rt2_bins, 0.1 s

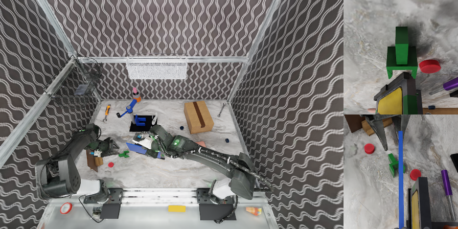R 195 80 221, 22 73 -64, 97 -23 7, 4. L 232 265 91, 12 -53 -84, 98 21 0, 34. Camera -105 -61 883, 62 0 -79, 0 -100 1

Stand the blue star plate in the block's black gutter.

0 129 128 121 128 128 128 255 128 128 128 128 128 128 163
